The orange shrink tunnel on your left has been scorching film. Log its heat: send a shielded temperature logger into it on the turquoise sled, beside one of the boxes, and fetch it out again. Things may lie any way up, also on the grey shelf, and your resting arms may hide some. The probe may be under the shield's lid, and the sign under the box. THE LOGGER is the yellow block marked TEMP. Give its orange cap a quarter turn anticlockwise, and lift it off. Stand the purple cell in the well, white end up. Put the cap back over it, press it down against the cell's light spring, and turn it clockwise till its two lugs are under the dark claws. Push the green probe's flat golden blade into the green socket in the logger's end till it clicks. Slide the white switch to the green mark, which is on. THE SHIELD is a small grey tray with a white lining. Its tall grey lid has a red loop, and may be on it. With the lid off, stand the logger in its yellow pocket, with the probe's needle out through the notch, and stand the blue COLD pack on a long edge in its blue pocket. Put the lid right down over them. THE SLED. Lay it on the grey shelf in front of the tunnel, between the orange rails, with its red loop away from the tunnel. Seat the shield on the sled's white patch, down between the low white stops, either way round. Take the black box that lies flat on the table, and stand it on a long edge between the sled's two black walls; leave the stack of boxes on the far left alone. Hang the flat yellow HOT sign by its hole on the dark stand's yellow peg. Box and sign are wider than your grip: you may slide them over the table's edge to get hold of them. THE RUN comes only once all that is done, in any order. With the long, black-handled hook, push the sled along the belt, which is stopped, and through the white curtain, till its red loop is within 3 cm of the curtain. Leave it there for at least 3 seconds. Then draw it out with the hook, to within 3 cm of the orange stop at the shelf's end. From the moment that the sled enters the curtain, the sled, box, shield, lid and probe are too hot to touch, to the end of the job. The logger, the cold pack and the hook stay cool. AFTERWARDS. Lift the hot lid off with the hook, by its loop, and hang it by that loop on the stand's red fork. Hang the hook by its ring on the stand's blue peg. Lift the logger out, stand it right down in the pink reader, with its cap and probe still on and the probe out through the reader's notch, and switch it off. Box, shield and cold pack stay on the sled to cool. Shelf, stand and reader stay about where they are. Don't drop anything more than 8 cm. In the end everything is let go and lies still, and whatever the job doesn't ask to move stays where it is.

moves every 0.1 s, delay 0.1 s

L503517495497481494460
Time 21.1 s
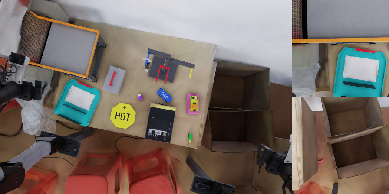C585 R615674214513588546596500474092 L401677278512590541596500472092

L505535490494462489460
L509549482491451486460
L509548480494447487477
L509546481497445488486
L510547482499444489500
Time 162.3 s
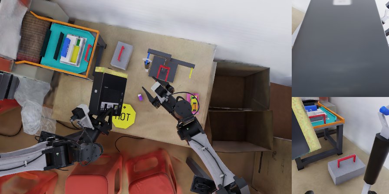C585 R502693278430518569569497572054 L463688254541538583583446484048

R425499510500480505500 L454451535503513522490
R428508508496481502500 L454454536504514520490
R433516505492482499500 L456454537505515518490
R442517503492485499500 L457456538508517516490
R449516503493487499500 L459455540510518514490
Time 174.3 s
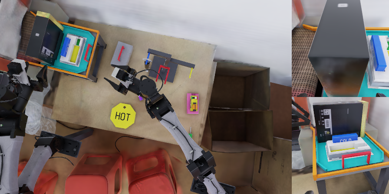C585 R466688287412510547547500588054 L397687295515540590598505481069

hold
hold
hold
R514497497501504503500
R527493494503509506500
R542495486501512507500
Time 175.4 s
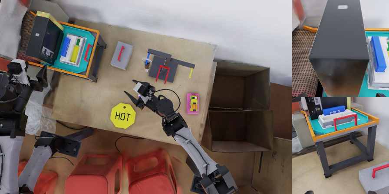C585 R488700273421518559561510579054 L397687295515540590598505481069

R574517481487522499500
R572519481485522497500
R571521483482523494500
R572529481478523490500
R572536480473523487500
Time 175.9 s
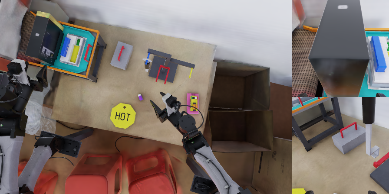C585 R516707263439532572579520558054 L397687295515540590598505481069

R573541479469523485500
R571542479466523483500
R569542478464522482500
R563535481464520482500
R558526484466519482500
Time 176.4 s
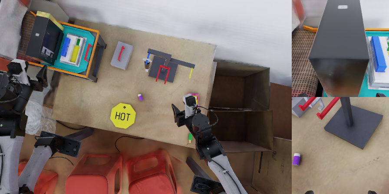C585 R541718257466565568594520529055 L397687295515540590598505481069

R552524486467517483500
R549532484464516483500
R542534493467514485500
R536528502472512487500
R526525500480509491500
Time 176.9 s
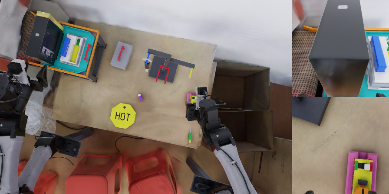C585 R556721258488587549599510506055 L397687295515540590598505481069

R518526494486506493500
R513530485488504494500
R511532485489503495500
R510531486489502495500
R509527488490502496500
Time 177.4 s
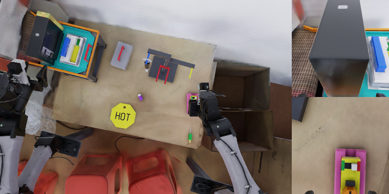C585 R560725259494591541600506501055 L397687295515540590598505481069

R508521492492502496500
R508518492493502496500
R508518492493502496500
R508518492493502496500
R507517492493502497500
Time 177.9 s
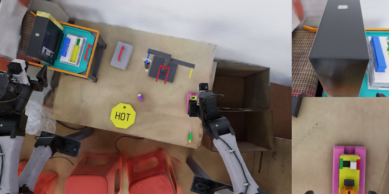C585 R560727258495592539600505501055 L397687295515540590598505481069

R506512492495502498500
R505506494497501499500
R503501497
hold
R499498501
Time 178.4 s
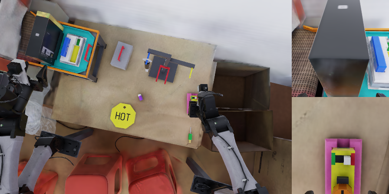C585 R562731256498594534600503499055 L397687295515540590598505481069

R499498501
R499498501
R499498501
R499498501
R499498501
R499498501
R499498501
R499498501
R500506504499501500500
R501513506497501499500
R501514506497501499500
R501516508497501499500
R501512509498501499500
R501511510498501500500
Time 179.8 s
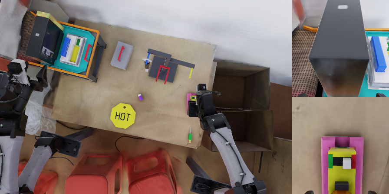C585 R562736256499596530600502499055 L397687295515540590598505481069

R501510510
R501507508499501500500
R500506507
R499506509499501500500
R499508509
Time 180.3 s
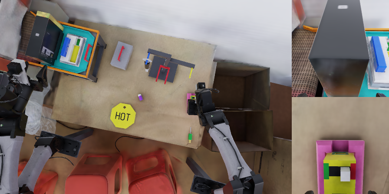C585 R563740257500596527600501498055 L397687295515540590598505481069

R499509509
R500507505
R500503506
R500501506
R500501506
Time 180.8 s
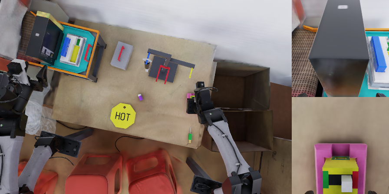C585 R563742258500597526600501498055 L397687295515540590598505481069

R500501506
R500501506
R500501506
R499500505
R499499504
R499499503
R499499502
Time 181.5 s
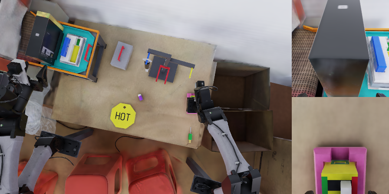C585 R563742259500597526600501497055 L397687295515540590598505481069

hold
R500500501500500500460
R500500501500500500460
R500500501500500500465
R500500500500500500472
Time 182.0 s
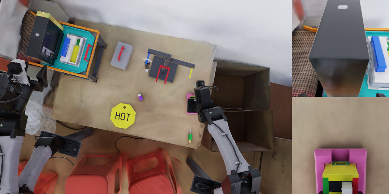C585 R563742259500597526600501497030 L397687295515540590598505481069

R500500500500500500472
R500500500500500500472
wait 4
R501491496498500499490
R502482491496500499490
R501469502501504500490
R500460513507508501490
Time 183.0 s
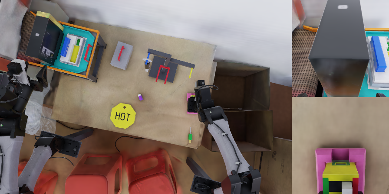C585 R563740260500597525600501497030 L397687295515540590598505481069

R484457500514513505490
R468458481518516509490
R454463462518520513490
R440464460520521517490
R437479461514525516490
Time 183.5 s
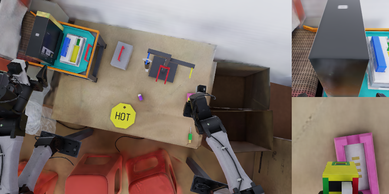C585 R554731254498593537598509481030 L397687295515540590598505481069

R440496457505528514490
R442508458496529508490
R444514457490529503490
R450515463485527496490
R457513466483525490490
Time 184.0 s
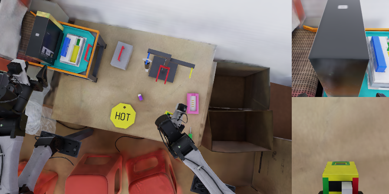C585 R526731239496592538588521457030 L397687295515540590598505481069

R463505476487519490490
R468500483490514490490
R488504484493509491490
R504509485495506491490
R518514481495503490490
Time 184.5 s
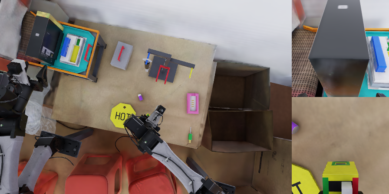C585 R505734237503596528579515440030 L397687295515540590598505481069

R520517482495501490490
R518516483495500490490
R515511486496500492490
R512506489497500493490
R511505489498499493490
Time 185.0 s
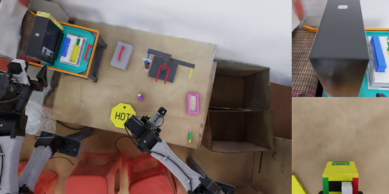C585 R507738235507596526578511438030 L397687295515540590598505481069

R511505489498499493490
R511505489497499493490
R510504489497499494490
R508503490498499495490
R506502492498499496490
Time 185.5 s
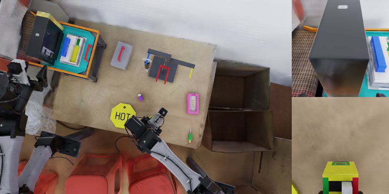C585 R509738233510596525578508438030 L397687295515540590598505481069

R503500496
R501498499
R500498501
R499498502
R498498502
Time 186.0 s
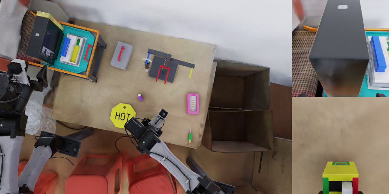C585 R510739231513596523579504438030 L397687295515540590598505481069

R498498502
R498498502
R498498502
R498498502
R498498502
R499498502
R499499501
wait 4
R501509500499500499490
R501517500499500497490
R501520500499500496490
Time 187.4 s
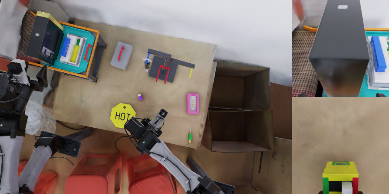C585 R510739232513596523579504438030 L397687295515540590598505481069

R500519500499500497490
R499510501
R498503502
R497501502502500500528
R497501502502500500528
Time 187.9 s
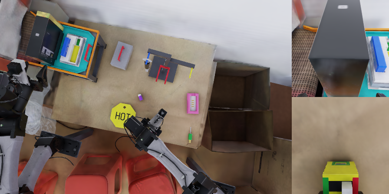C585 R511744231517596521579499438031 L397687295515540590598505481069

R497501502502500501524
R497502501
R497502500
R498502500
R499502499
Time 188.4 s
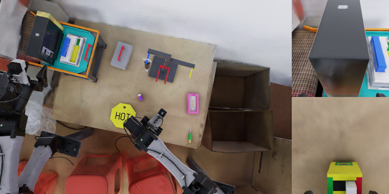C585 R510744232516596522579501438056 L397687295515540590598505481069

R501502499
R500491496501500501500
R498479493502499503500
R495467491504498505500
R493455491506497508500
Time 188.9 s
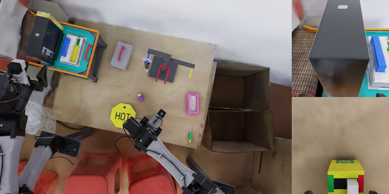C585 R509744231516596523579501439056 L397687295515540590598505481069

R495457495506498508500
R498467498504499506500
R501481499502500503500
R502490499
R502490499
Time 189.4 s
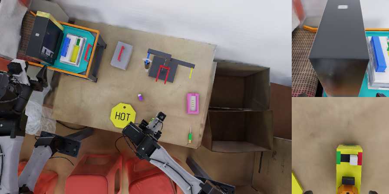C585 R507735229510596527580509441056 L397687295515540590598505481069

R502490499
R502490499
R502491499
R502492499
R502496498
R503500498
R503502498
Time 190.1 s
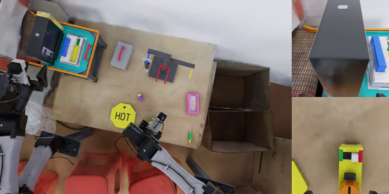C585 R507733230508595529580511441056 L397687295515540590598505481069

R502502499
hold
hold
hold
R497491501500495500500
R494481501499489500500
